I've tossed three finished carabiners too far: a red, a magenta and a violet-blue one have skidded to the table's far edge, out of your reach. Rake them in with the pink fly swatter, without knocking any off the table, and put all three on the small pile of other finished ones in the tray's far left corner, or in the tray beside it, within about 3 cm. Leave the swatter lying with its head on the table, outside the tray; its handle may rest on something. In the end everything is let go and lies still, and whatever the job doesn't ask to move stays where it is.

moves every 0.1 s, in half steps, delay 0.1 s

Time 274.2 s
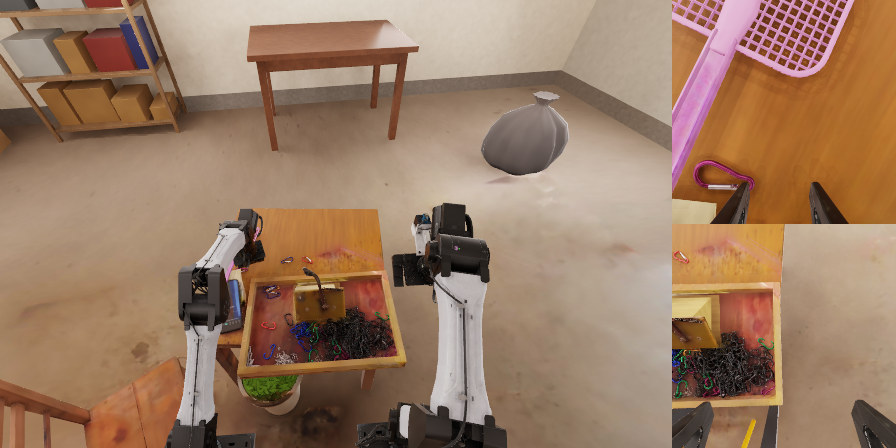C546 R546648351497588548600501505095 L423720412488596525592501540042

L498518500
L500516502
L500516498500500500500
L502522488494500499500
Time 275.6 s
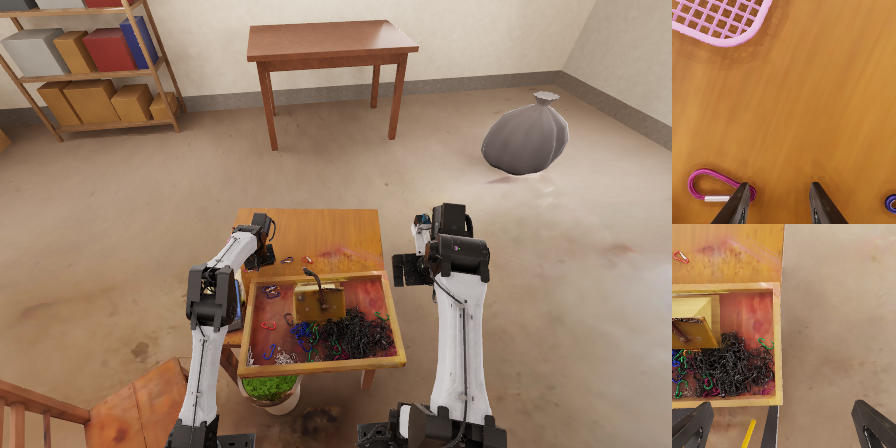C546 R546648351497588548600501505095 L432723412485595528594504534042

L554520478491510495500
L544520478491508493500
L535496485493508491500
L532470491497506491500
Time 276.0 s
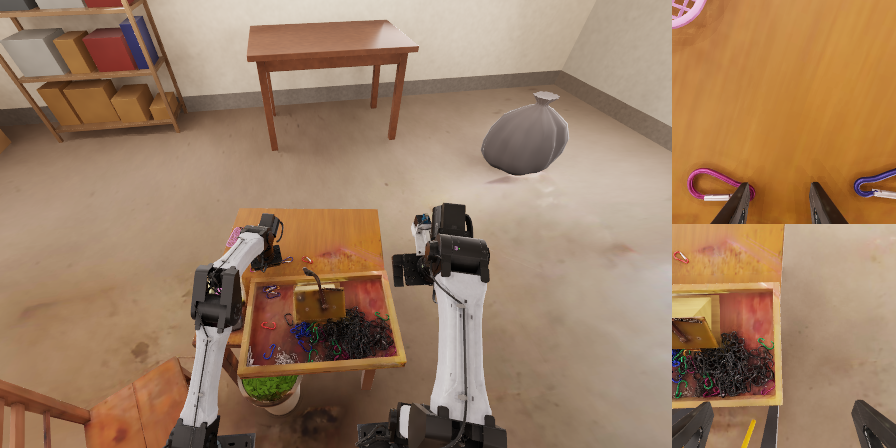C546 R546648351497588548600501505095 L437723412486595528595505531042

L522452489497512491500
L510434489497516493500
L487436492499526496516
L477438494503532496516
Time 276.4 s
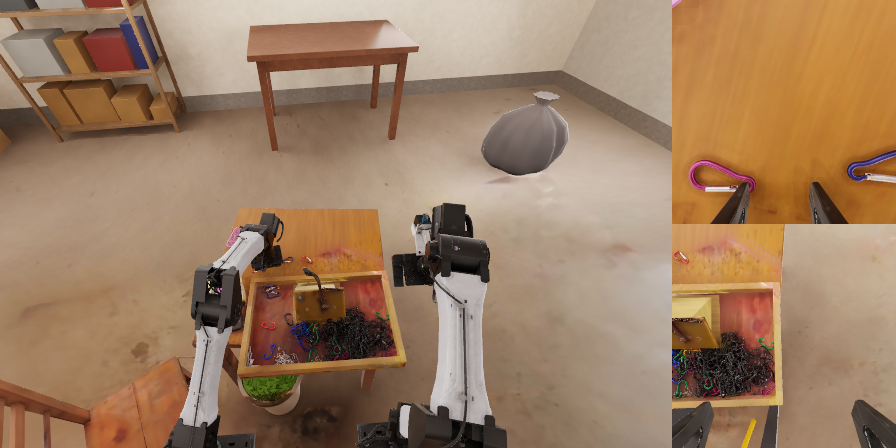C546 R546648351497588548600501505095 L438722410489596525596504527046

L467442493505534497509
L472442496507528497500
L485446504509526495508
L499452508511524496508
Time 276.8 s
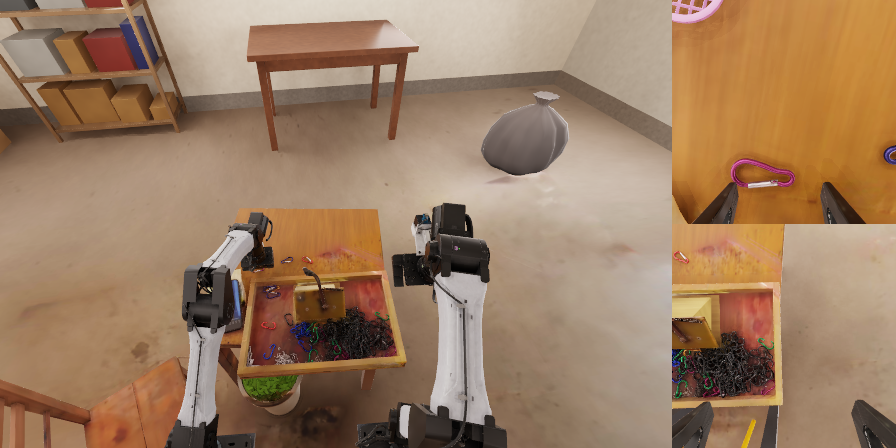C546 R546648351497588548600501505095 L431720408491597523598505517059

L501460504511524496500
L501462504511522496500
L497456508511518496500
L498454514513514496500
